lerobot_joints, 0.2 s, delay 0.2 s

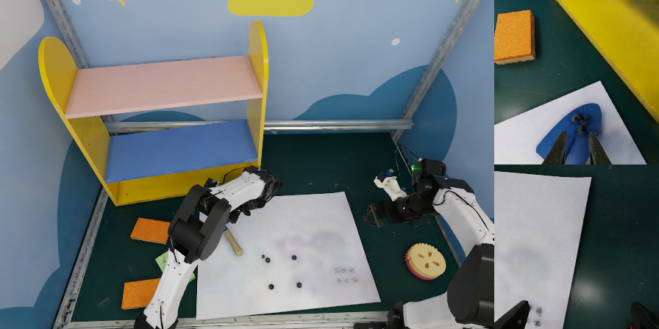R joints -13 83 63 -57 -18 -25, 293 -323 118, 27 25 -93, 26 -95 -18, 92. L joints -38 131 100 -76 -44 -112, 371 166 54, 26 67 -70, 93 -37 -2, 22. Camera -123 97 875, 64 -3 -77, -3 -100 2
{"right_j1.pos": -12.7, "right_j2.pos": 83.3, "right_j3.pos": 62.5, "right_j4.pos": -57.0, "right_j5.pos": -17.9, "right_j6.pos": -25.1, "right_grip.pos": 99, "left_j1.pos": -38.4, "left_j2.pos": 130.5, "left_j3.pos": 100.3, "left_j4.pos": -76.0, "left_j5.pos": -43.5, "left_j6.pos": -111.8, "left_grip.pos": 24}

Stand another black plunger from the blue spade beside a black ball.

{"right_j1.pos": -12.7, "right_j2.pos": 83.3, "right_j3.pos": 62.5, "right_j4.pos": -57.0, "right_j5.pos": -17.9, "right_j6.pos": -25.1, "right_grip.pos": 100, "left_j1.pos": -37.8, "left_j2.pos": 132.0, "left_j3.pos": 98.4, "left_j4.pos": -72.0, "left_j5.pos": -43.4, "left_j6.pos": -111.7, "left_grip.pos": 20}
